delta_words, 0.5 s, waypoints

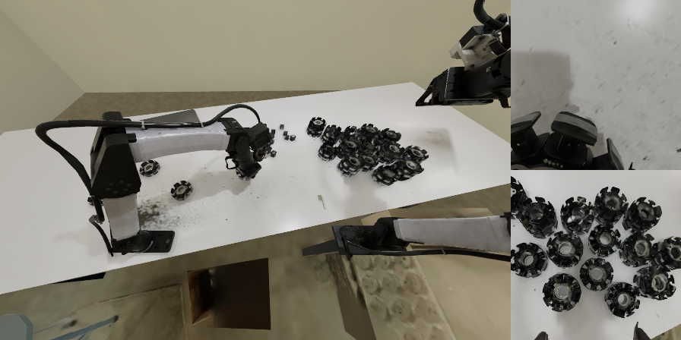R 455 217 347, 21 80 56, 98 -13 -18, 48. L -27 505 309, 13 99 10, 64 -1 -76, 33. Camera 573, -1 84 54, 100 1 0

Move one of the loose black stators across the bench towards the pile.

R right 0 close 1 L right 53 down 10 near 13 tipaway 2 cw 2 tipright 2 close 33
